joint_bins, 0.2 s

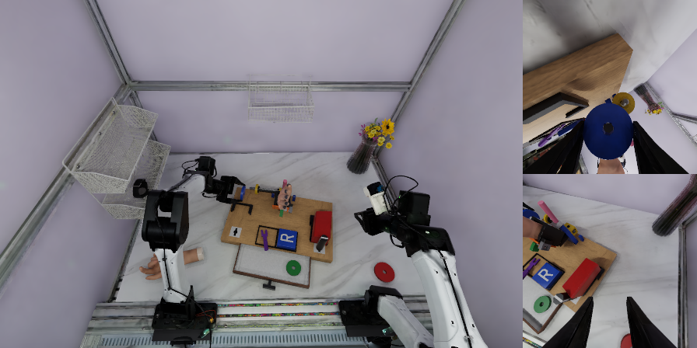R joints -9 49 51 -49 -20 -19, 254 -283 218, 68 23 -70, 31 -95 0, 41. L joints -5 116 80 -31 47 -80, 430 138 92, 19 -76 -62, 84 -20 51, 62. Camera -119 71 883, 63 -2 -77, -2 -100 1

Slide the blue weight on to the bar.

128 128 128 128 128 128 112 129 132 132 130 129 125 147
